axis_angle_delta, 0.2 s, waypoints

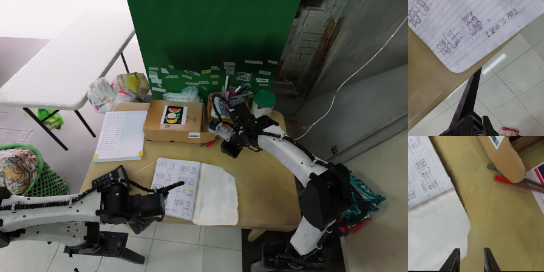R 342 -97 153, 21 37 -90, 87 -50 0, 24. L 80 176 108, 18 0 -98, -69 -71 -13, 9. Camera -98 -39 877, 56 3 -83, 7 -100 1

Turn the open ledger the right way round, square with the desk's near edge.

right position: 1.1 5.0 -1.1; rotation: 0.13 -0.14 0.98 10.7; gripper: 1.5
left position: -0.5 -1.1 -3.2; rotation: -0.01 0.98 -0.17 0.5; gripper: 0.0
